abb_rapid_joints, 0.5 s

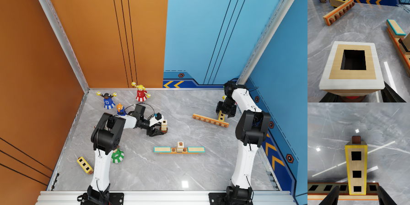R joints -7 132 118 -72 5 16, 459 -379 67, 5 -9 -99, -40 -92 6, 61. L joints -20 125 72 -5 59 48, 376 11 36, -4 -90 -44, -100 1 8, 61. Camera -122 63 883, 64 0 -77, 0 -100 0
T_ROB_R: MoveAbsJ [-7.5,131.8,118.2,-72.1,4.7,15.6], vmax, fine, tool0;
T_ROB_R: g_MoveTo 61.0;
T_ROB_L: MoveAbsJ [-20.5,125.0,72.2,-4.8,59.1,48.1], vmax, fine, tool0;
T_ROB_L: g_MoveTo 61.5;

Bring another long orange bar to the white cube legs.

T_ROB_R: MoveAbsJ [-7.7,137.7,121.9,-74.2,4.2,15.2], vmax, fine, tool0;
T_ROB_R: g_MoveTo 61.6;
T_ROB_L: MoveAbsJ [-15.3,121.0,73.5,-16.0,64.1,57.5], vmax, fine, tool0;
T_ROB_L: g_MoveTo 62.5;
